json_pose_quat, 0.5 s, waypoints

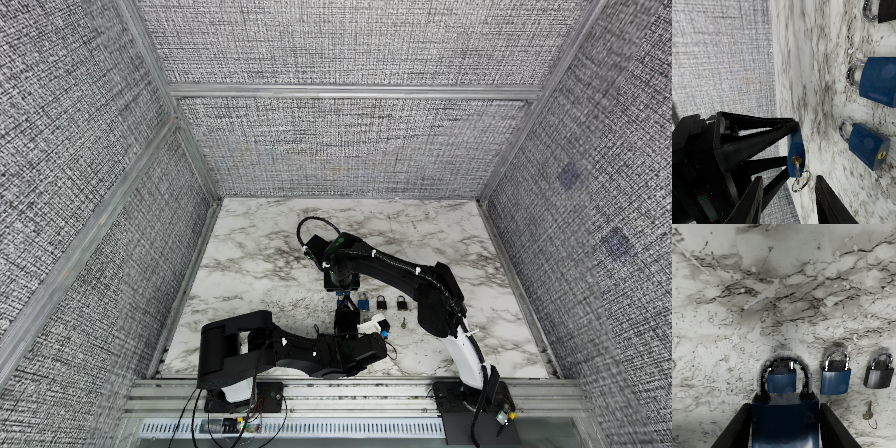R 285 40 88, 14 -7 -99, 0 -100 7, 46. L 221 31 107, 96 -3 -28, -28 3 -96, 37. Camera -119 68 887, 64 -1 -77, 0 -100 1
{"right": {"position": [0.285, 0.040, 0.088], "rotation": [0.034, 0.997, 0.005, 0.069], "gripper": 0.046}, "left": {"position": [0.221, 0.031, 0.107], "rotation": [0.425, -0.551, 0.579, -0.426], "gripper": 0.037}}

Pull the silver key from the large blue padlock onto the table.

{"right": {"position": [0.288, 0.036, 0.089], "rotation": [0.046, 0.996, 0.005, 0.078], "gripper": 0.000}, "left": {"position": [0.245, 0.035, 0.095], "rotation": [0.422, -0.556, 0.578, -0.424], "gripper": 0.038}}
